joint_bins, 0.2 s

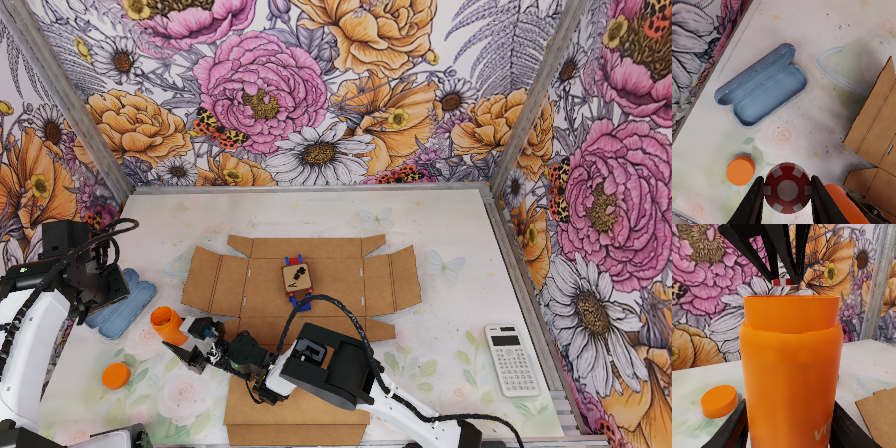R joints 67 145 76 77 0 0, 238 270 105, 38 91 15, 92 -38 1, 53. L joints 12 71 68 -62 -5 -16, 276 377 203, 40 17 -90, 48 -88 4, 32. Camera -119 -69 897, 63 -1 -77, -2 -100 0

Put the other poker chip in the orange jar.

128 128 128 128 128 128 33 121 120 133 118 137 146 77
